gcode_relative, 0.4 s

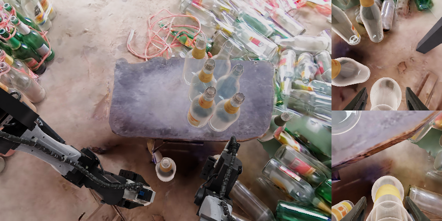R 325 -218 195, 58 16 -80, 26 -96 0, 57. L 88 -95 208, 30 -64 -71, -91 -41 -1, 56. Camera 102 -176 1076, 26 23 -94, 66 -75 0

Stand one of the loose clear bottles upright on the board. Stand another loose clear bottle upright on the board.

T1 G91 G1 X0.0 Y-0.2 Z-2.4 A-0.2 B0.3 C-0.2 S15.3
T2 G91 G1 X-0.4 Y0.5 Z-2.7 A0.6 B-0.2 C0.1 S15.3
